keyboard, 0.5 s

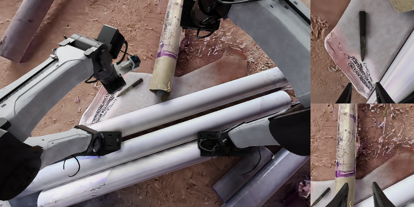R 128 421 333, 8 89 45, 99 -1 -14, 40. L -148 554 168, -1 100 -1, 58 0 -81, 39. Camera 703, 0 99 17, 100 0 0

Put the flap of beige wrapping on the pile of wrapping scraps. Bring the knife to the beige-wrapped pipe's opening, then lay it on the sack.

esc
